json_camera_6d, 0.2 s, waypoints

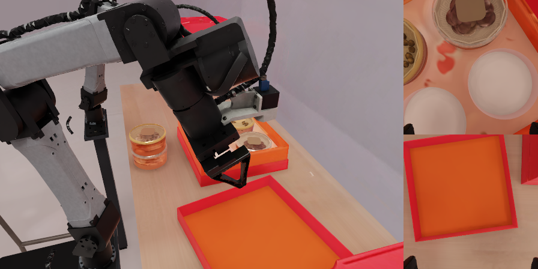R 42 45 471, 43 68 60, 30 52 -80, 92. L 20 -60 891, 52 76 39, -20 56 -81, 92. Camera 586, 1 -84 -54
{"right": {"position": [0.042, 0.045, 0.471], "rotation": [0.853, -0.522, -0.022, 0.298, 0.521, -0.799], "gripper": 0.092}, "left": {"position": [0.020, -0.060, 0.891], "rotation": [0.829, -0.341, -0.444, -0.202, 0.557, -0.805], "gripper": 0.092}}

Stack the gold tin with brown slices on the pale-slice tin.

{"right": {"position": [0.043, 0.046, 0.471], "rotation": [0.853, -0.522, -0.022, 0.298, 0.522, -0.799], "gripper": 0.093}, "left": {"position": [0.058, -0.059, 0.883], "rotation": [0.827, -0.341, -0.448, -0.226, 0.527, -0.819], "gripper": 0.093}}
